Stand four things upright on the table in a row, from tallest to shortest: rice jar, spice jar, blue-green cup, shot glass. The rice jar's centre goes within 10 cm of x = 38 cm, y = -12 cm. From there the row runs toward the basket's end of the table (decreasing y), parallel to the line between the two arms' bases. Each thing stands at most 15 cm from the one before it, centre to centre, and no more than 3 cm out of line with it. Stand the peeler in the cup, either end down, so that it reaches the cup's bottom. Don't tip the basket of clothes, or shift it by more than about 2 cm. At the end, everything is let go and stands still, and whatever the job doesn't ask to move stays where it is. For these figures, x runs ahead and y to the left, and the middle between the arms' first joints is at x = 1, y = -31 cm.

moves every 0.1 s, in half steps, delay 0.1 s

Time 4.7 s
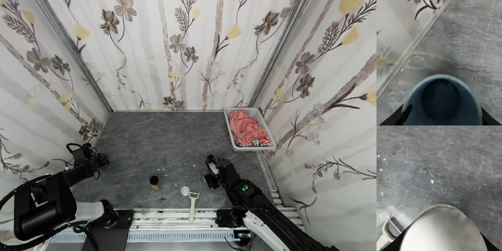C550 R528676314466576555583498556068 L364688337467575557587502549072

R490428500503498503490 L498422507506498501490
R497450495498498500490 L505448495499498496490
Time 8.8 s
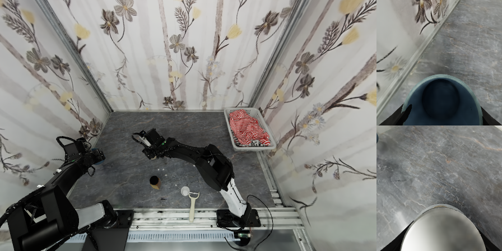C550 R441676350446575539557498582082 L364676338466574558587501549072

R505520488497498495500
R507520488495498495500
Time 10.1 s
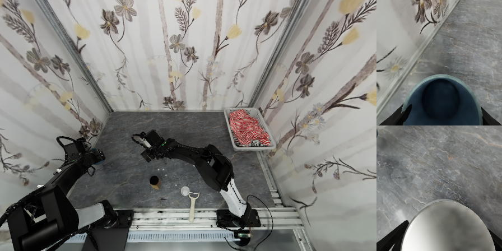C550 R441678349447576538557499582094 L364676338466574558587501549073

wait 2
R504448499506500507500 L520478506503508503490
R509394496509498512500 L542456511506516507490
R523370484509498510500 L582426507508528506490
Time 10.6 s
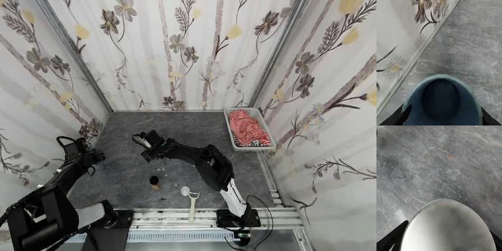C550 R442678348447576537557499582094 L365676338467574558588501548073

R533348476509498510500 L616404503507538504490
R558354459512502516500 L642400491500548502490
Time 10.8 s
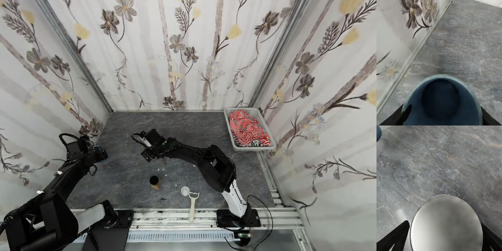C550 R443672347447576538557499582094 L371670340471571563591501541073

R581380442514506517500 L655416479492552500490
R611440414510512514483 L665438469485558497490
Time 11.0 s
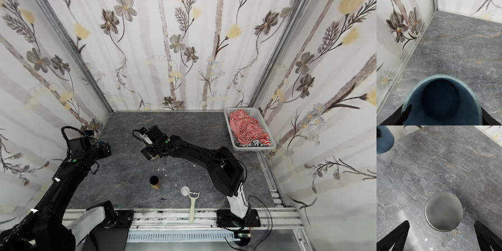C550 R448663344445574539557499582094 L383660342478568570596501528072

R615472405510518514483 L666454462481560498490
R618494400512522514491 L664466465480562501490
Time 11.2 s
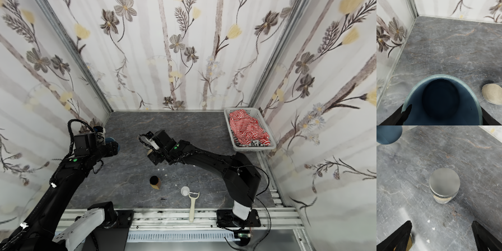C550 R458663335446574539558499581083 L397653341491568572599502511072

R617500404514526515500 L665470469480564503490
R616496409517526519500 L669476482486564503490
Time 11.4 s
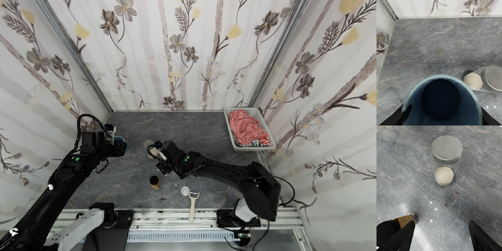C550 R470667324449576541561499579078 L412649340504570571600502493072

R614494411517528521500 L669482494490562502490
R607492413518524522500 L672490506496558501490
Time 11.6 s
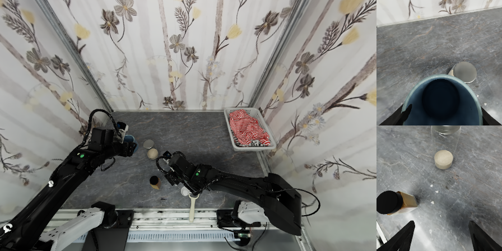C550 R480670313450575544564498577078 L427646340516572568597502475072

R602494412516522525500 L675488518504554499490
R597502409514514523500 L675498526508548498490
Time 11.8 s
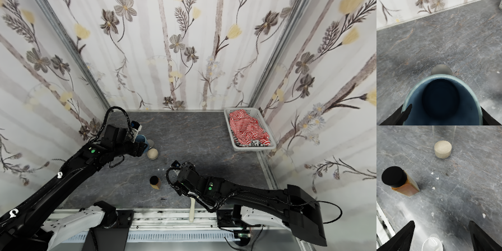C550 R489672303448571547566498575078 L441647340527574562591502459072

R599514406510506518500 L677506534511544495490
R587526426508500506500 L673524537511538493490
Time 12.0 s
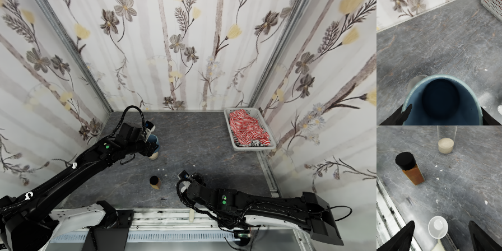C550 R496673293443567548564500577078 L456649341534574557585502447072

R580534446505496495500 L670536540511534493490
R555524483504504491500 L661552538512528491490
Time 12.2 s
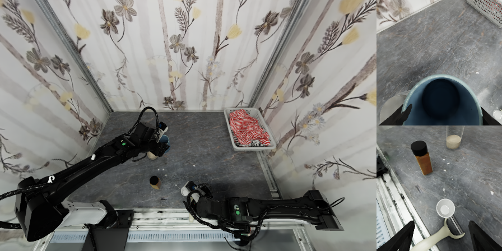C550 R501675285438564545560502580078 L469653343540575553579501439072

R536516504504508491500 L657562538512526491490
R520504516505512495500 L638580535512522491490
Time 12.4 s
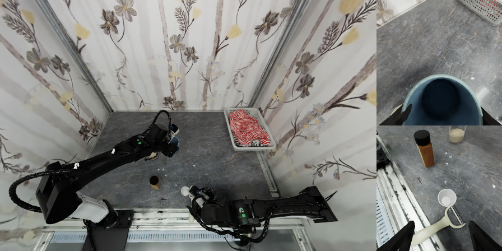C550 R505677282438566543558501581078 L481661345544575550574501433072

R512498516506510499500 L625592534512518491490
R510494514506508501500 L578600516509512494490
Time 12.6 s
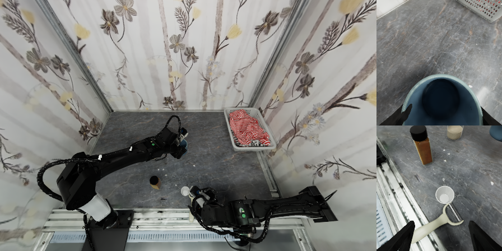C550 R506678282440567544559500581078 L492670347547575547570501429072

R508492515506508501500 L542602502505508497490
R505492511505506503500 L516572496503504497490
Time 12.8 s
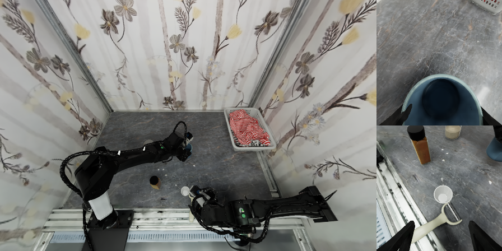C550 R507678283441567545560499580078 L497680348548575545568501427072

R502494508 L502556493
R501494504 L501540494502504501490
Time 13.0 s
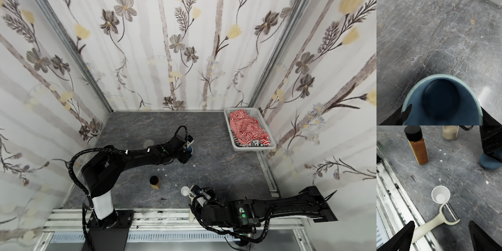C550 R507678283442566547562498579078 L498687348548575545568501426072

L500532492
L497518497500500502524
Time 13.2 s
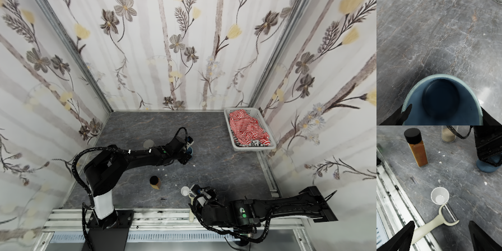C550 R507677284441565548562498578078 L498689348549575545568501426072

L494506501498498500524
L492506500499498502521
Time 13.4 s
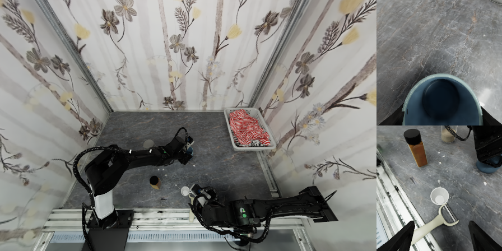C550 R507677284441565548562498578078 L499689349549574546567501426084

L493508498
L495508497
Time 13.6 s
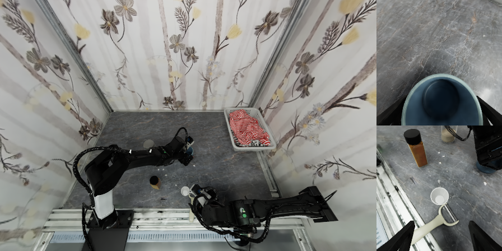C550 R507677284441565548562498578078 L499689349549574546568501426095

L495508495
L495508495
L495508495
L495508497
L495508497
L495508497
L495508497
L495508497
L495508497
L495508495
R472496503498496509500 L495460495503500497500
R445492503496492517500 L494412493510502491500
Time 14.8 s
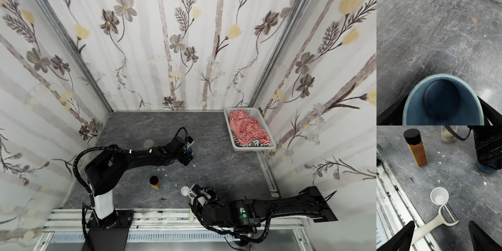C550 R507677284441565548562499578078 L498689349549574546568501426095

R427504513496490519500 L485372487512500489500
R418512520498486519500 L477336481515498486500
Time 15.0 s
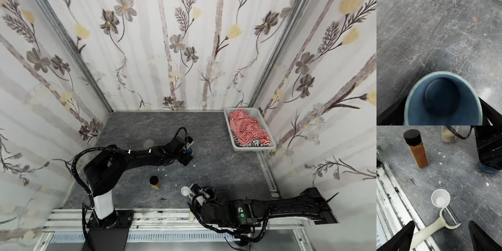C550 R505678285441565548563500578078 L498686348549574547568502426095

R424522526501488514500 L439338469507478488488
R431522529503490514500 L403362457499458494488
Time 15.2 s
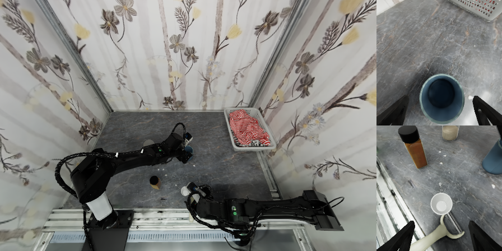C550 R502683287442566547563500578078 L496673347552569550568502427092

R438512523503490514500 L369404441487436499492
R447504521503492514500 L347440428482422502500
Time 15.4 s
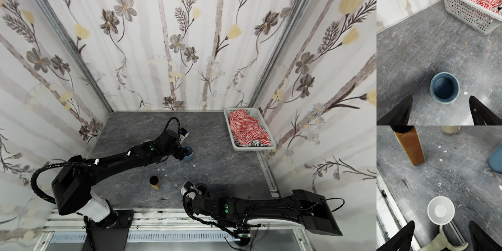C550 R499688290444568546562498578078 L490661345549567556575500434083

R452494516504492516500 L342474408478414503500
R462498515503494512500 L341490396480410501500
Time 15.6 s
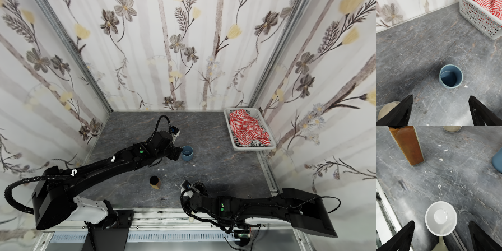C550 R497690291443568546562499579078 L480655340539569562586498449083

R472498511502494508500 L358504378485414499500
R478498509501496506500 L371514364490420500500
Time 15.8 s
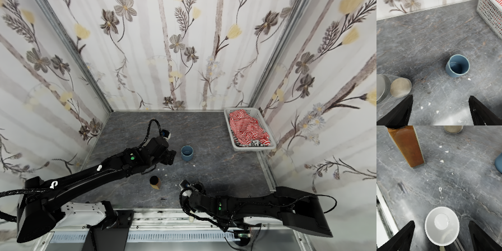C550 R495691292442568546561499579078 L471654332527572564594495466083

R479494505501496506460 L395528352494436501500
R481492505501496506460 L407536352497448503500
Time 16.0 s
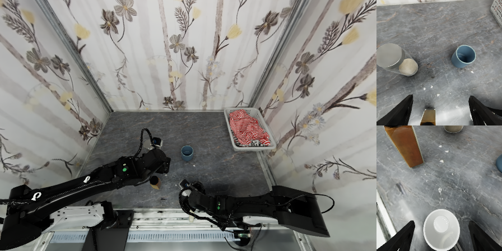C550 R495692293443568546561499579069 L465654320518573565598493480083

R481490505502496508460 L419550357500470510500
R482488504502496508460 L427554367504486516500
